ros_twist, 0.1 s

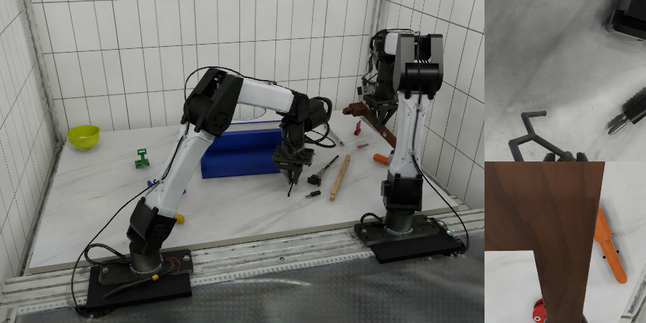R 308 -400 147, 0 0 -100, 14 -99 0, 12. L 214 -105 51, 9 -10 -99, -51 -86 4, 11. Camera -759 259 685, 85 -19 -49, -22 -98 0

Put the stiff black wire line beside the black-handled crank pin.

right_twist: {linear: {x: 0.000, y: 0.000, z: 0.000}, angular: {x: 0.00, y: 0.00, z: 0.00}}
right_gripper: {position: 0.000}
left_twist: {linear: {x: 0.000, y: 0.005, z: -0.034}, angular: {x: 0.04, y: -0.02, z: -0.01}}
left_gripper: {position: 0.000}
